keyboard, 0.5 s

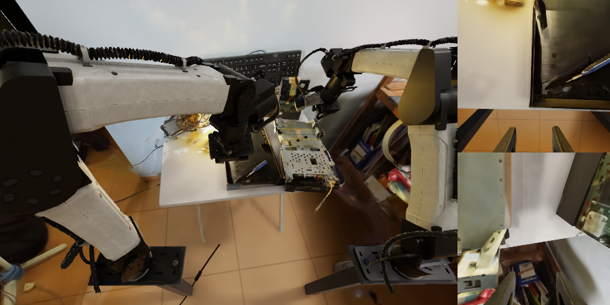R 344 462 602, -3 96 26, -8 -26 96, 39. L -2 399 320, -5 97 23, 99 2 13, 33. Camera 529, -1 76 65, 100 1 0

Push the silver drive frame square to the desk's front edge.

R> a6 r33 s22 k8 e4 z55
